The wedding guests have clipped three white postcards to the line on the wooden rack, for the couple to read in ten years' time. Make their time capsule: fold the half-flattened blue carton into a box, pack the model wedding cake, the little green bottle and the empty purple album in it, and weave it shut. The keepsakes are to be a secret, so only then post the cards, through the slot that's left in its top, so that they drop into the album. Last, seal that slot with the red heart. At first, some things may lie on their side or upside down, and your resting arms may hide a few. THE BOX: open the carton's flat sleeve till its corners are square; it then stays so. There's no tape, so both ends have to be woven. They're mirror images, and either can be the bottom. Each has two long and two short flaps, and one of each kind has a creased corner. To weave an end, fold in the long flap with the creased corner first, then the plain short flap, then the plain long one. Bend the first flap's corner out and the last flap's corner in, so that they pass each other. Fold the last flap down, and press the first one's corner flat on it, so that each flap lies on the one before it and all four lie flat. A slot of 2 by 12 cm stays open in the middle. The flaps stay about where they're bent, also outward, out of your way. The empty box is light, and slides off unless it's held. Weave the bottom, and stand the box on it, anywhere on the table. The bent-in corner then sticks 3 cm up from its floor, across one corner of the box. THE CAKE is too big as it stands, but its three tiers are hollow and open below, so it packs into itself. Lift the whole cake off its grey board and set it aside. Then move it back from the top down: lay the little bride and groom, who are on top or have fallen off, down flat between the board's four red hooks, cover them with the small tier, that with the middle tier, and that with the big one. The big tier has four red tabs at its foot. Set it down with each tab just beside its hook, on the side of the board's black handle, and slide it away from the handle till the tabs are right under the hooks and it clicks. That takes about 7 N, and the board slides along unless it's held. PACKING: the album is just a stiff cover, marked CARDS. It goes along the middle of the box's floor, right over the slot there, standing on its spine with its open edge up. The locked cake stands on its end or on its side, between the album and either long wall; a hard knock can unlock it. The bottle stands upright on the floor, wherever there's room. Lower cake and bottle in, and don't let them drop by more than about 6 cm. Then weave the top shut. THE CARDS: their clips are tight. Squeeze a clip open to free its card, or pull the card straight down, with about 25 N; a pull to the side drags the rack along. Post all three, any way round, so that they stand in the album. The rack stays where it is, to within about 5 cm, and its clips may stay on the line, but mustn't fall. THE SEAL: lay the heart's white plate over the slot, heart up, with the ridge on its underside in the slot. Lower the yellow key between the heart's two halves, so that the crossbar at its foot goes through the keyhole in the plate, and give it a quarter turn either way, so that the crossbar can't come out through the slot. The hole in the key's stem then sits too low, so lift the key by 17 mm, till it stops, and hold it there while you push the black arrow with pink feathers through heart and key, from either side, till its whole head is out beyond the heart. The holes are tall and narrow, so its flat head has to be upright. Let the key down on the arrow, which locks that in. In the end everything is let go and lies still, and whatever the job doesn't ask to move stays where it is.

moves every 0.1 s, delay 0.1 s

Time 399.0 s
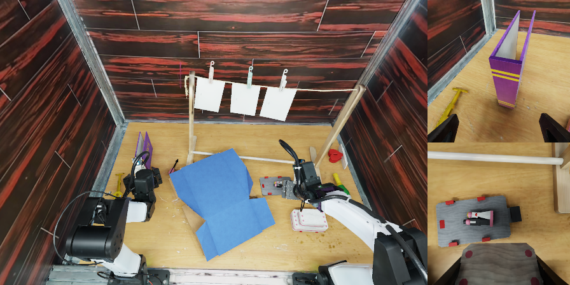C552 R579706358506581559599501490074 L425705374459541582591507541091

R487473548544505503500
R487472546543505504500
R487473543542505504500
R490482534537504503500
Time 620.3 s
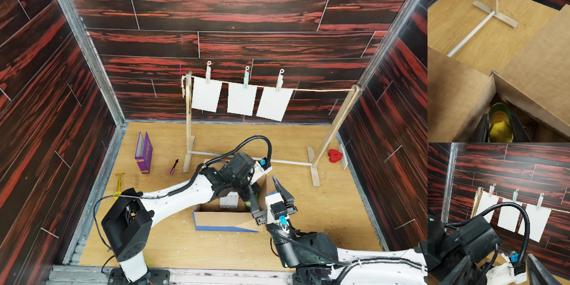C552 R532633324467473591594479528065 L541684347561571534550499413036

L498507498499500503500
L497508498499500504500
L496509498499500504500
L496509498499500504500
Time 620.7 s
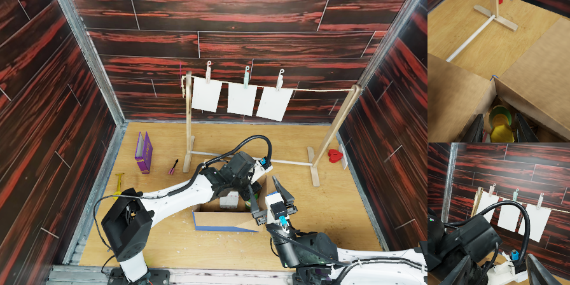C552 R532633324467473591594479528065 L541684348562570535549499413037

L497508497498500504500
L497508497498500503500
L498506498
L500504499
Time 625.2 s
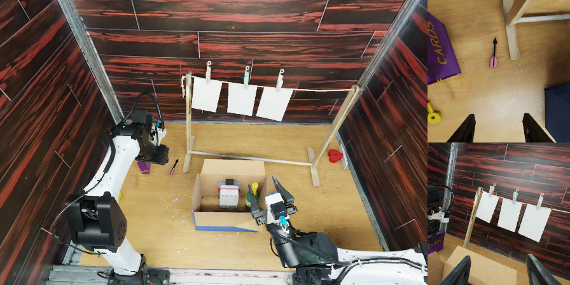C552 R532633324467473591594479528065 L446683372509596528599495486055

L467504511499491503500
L466501514500490503500
L460502518499488503500
L465504514499490503500
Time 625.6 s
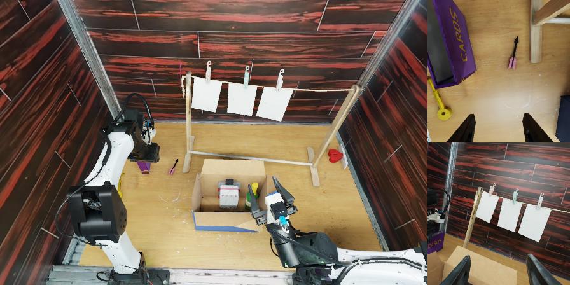C552 R532633324467473591594479528065 L437685376505596528600497494055

L472506513499491502500
L479506511500493502500
L480504514501493501500
L480504513502493501500
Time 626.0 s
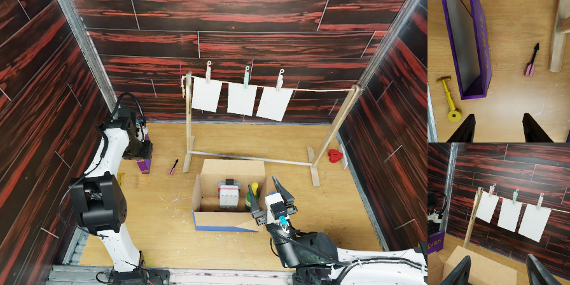C552 R532633324467473591594479528065 L431688380501597526600499499055

L482502512502494501500
L485501510502494501500
L489498508502495500500
L490500506501496500500
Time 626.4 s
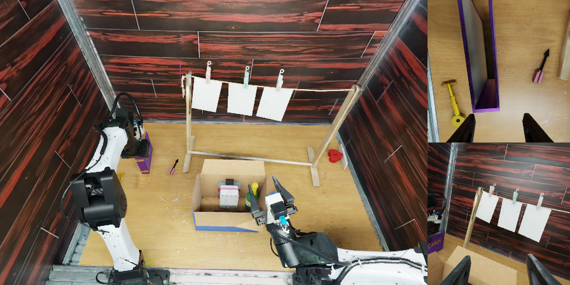C552 R532633324467473591594479528065 L427690383499597526600500502055

L491501504500495500500
L490504503500495499500
L491505502499495499500
L491504502499496499500
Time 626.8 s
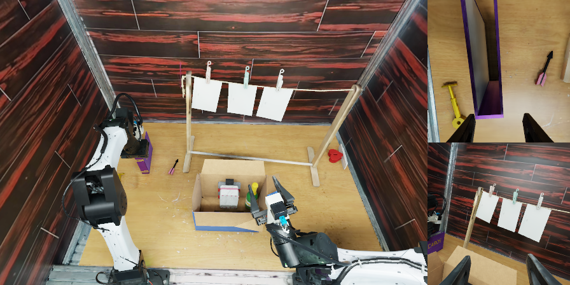C552 R532633324467473591594479528065 L426692384499597525600500503055

L493502501500496499500
L494499501500496499500
L494497501501496500500
L495497501501497500500
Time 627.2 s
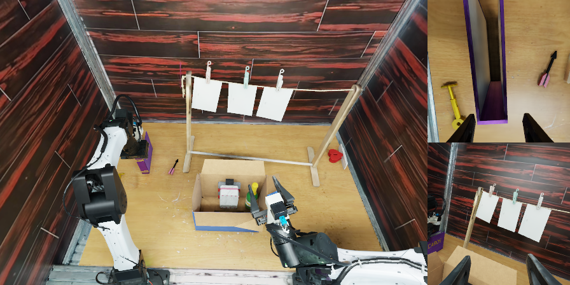C552 R532633324467473591594479528065 L425693384499597524600500504055

L495497501501497500500
L495497501501497499500
L497497501
L499497501
hold
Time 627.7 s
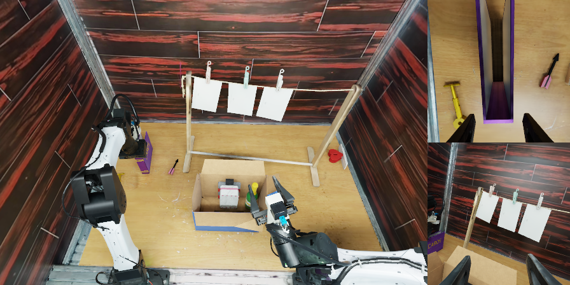C552 R532633324467473591594479528065 L424693384498597525600500507055

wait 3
L504514499498501500500
L507525500497501500500
L508531500496502500500
L506535500496501500500
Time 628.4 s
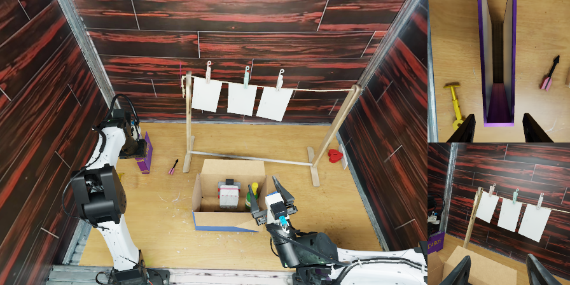C552 R532633324467473591594479528065 L424696384499597524600500507055

L504532502497501500500
L502526504
L501520504
L502517502
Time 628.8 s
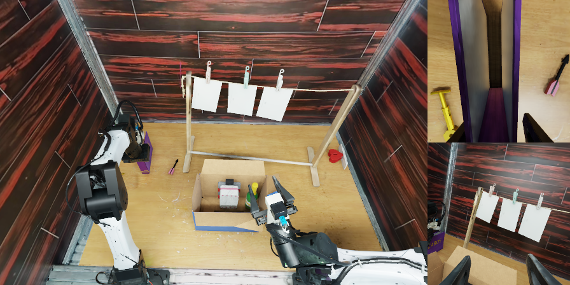C552 R532633324467473591594479528065 L425702386499597523600499507055

L502516500
L502514498
L503513497
L503512496
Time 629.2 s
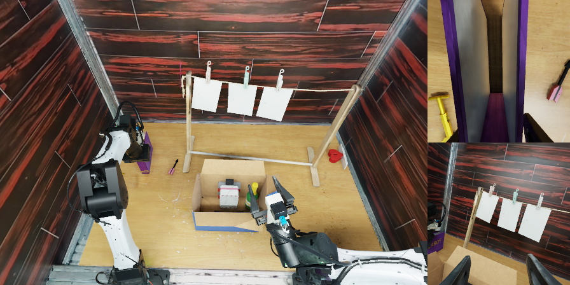C552 R532633324467473591594479528065 L425704387499597524600500507055

L503511496
L499506498499499500500
L495502501500499501500
L495501501500499501493
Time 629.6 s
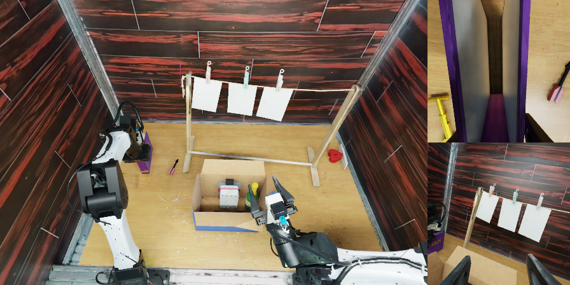C552 R532633324467473591594479528065 L425704387499597524600500507055

L496501501500499501493
L498501502500500500487
L498501502500500500487
L498500502500500500487
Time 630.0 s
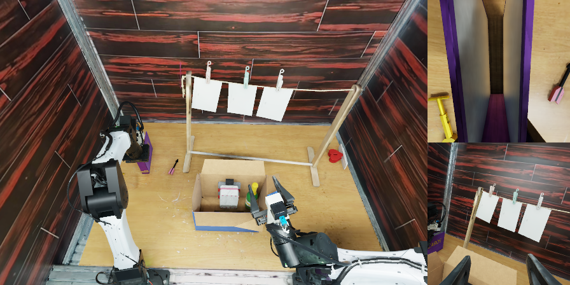C552 R532633324467473591594479528065 L424705387498597524600500507038

L498499502501500500487
L498499501501500500487
L499499501501500500487
L499499501501500500493
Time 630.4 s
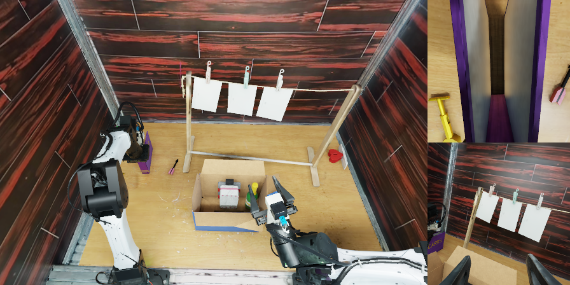C552 R532633324467473591594479528065 L424705387498597524600500507032

L499499501501500500493
L499499501501500500493
hold
hold
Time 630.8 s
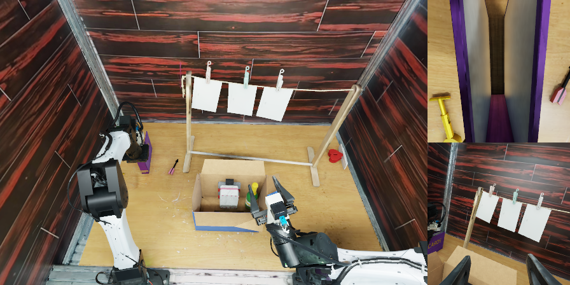C552 R532633324467473591594479528065 L424705387498597524600501508032

hold
hold
hold
hold
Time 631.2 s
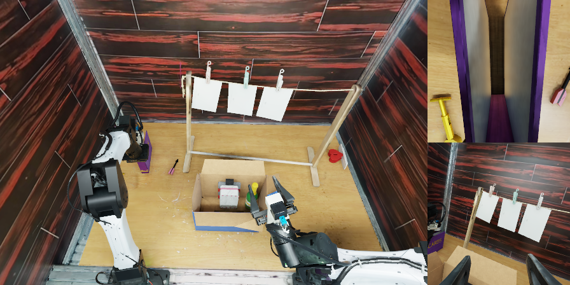C552 R532633324467473591594479528065 L423705388498597525600501508032

hold
R488511500497495496500 L502496495498500500490
R477521499494490492500 L503491491496500499490
R473524499494488490500 L503489489495500499490
R478511499492484491500 L508475491501503499490
R485496499490481494500 L513463492507505499490
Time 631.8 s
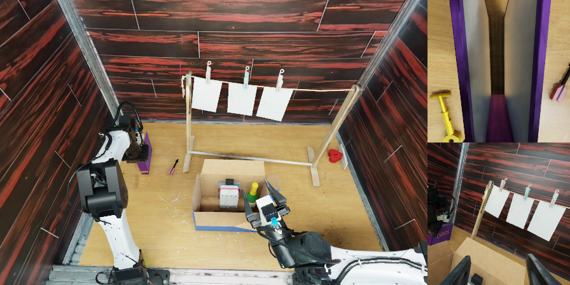C552 R525640323456482588588471538065 L424704386498598521600500508032

R492489500491484497500 L513463494508505500490
R493490498490484498500 L517459485509506500490
R488500498490483495500 L521462478508508499490
R488500499489482494500 L526466469507509498490
